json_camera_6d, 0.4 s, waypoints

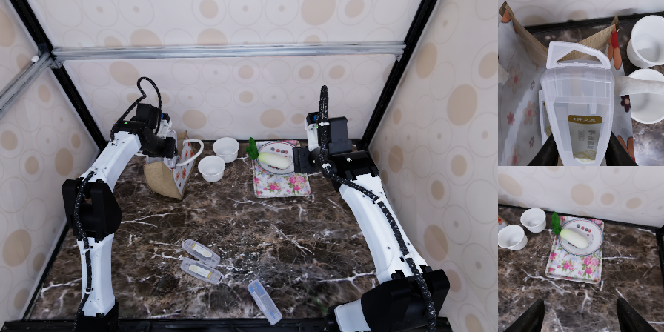R 165 -31 786, -12 -14 98, 98 -15 10, 71. L -285 -50 1003, 17 19 97, 98 6 -18, 42. Camera 882, 0 -65 -76
{"right": {"position": [0.165, -0.031, 0.786], "rotation": [-0.133, -0.979, -0.152, 0.984, -0.149, 0.101], "gripper": 0.071}, "left": {"position": [-0.285, -0.050, 1.003], "rotation": [0.089, -0.980, 0.176, 0.982, 0.057, -0.181], "gripper": 0.042}}

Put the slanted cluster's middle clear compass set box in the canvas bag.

{"right": {"position": [0.165, -0.031, 0.786], "rotation": [-0.133, -0.979, -0.152, 0.984, -0.149, 0.102], "gripper": 0.072}, "left": {"position": [-0.291, -0.055, 1.009], "rotation": [0.100, -0.995, -0.030, 0.979, 0.104, -0.177], "gripper": 0.015}}
